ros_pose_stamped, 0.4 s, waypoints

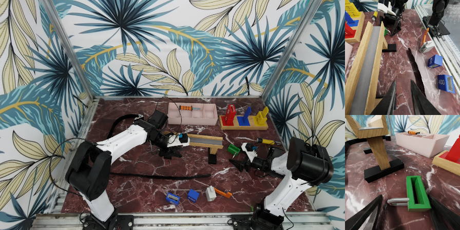R 309 -285 18, 58 74 -34, 78 -62 -3, 86. L 261 11 136, -13 -73 -67, -99 16 1, 29. Camera -116 55 865, 63 -1 -77, -1 -100 1
right_pose: {position: {x: 0.3091, y: -0.2847, z: 0.0183}, orientation: {x: -0.741, y: -0.349, z: -0.512, w: 0.260}}
right_gripper: {position: 0.0856}
left_pose: {position: {x: 0.2613, y: 0.0111, z: 0.1363}, orientation: {x: 0.593, y: -0.696, z: 0.257, w: 0.313}}
left_gripper: {position: 0.0290}

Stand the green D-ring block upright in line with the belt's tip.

right_pose: {position: {x: 0.3134, y: -0.2859, z: 0.0185}, orientation: {x: -0.742, y: -0.352, z: -0.510, w: 0.256}}
right_gripper: {position: 0.0257}
left_pose: {position: {x: 0.2605, y: 0.0114, z: 0.1361}, orientation: {x: 0.593, y: -0.697, z: 0.257, w: 0.310}}
left_gripper: {position: 0.0296}
